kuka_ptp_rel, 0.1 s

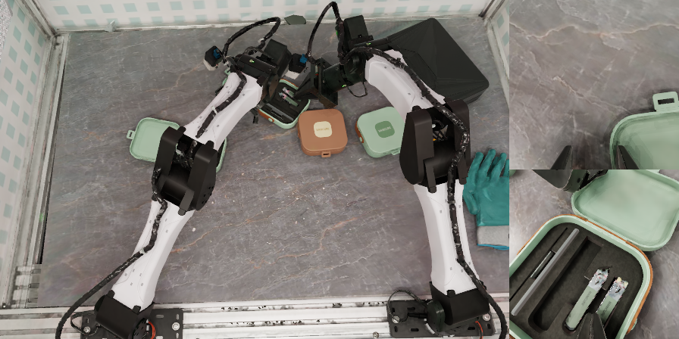R joints 14 147 126 -49 -43 -63, 510 -61 25, 5 72 -70, 100 -9 -2, 0. L joints -31 155 141 -65 -39 -70, 524 118 20, 44 48 -76, 70 -72 -5, 35. Camera -20 47 880, 37 1 -93, -3 -100 -2

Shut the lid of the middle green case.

R: PTP_REL {A1 -0.03, A2 0.32, A3 0.50, A4 -0.47, A5 -0.04, A6 -0.11}
L: PTP_REL {A1 -0.01, A2 -0.22, A3 -0.45, A4 0.32, A5 0.00, A6 -0.05}
L: GRIP(35.1)
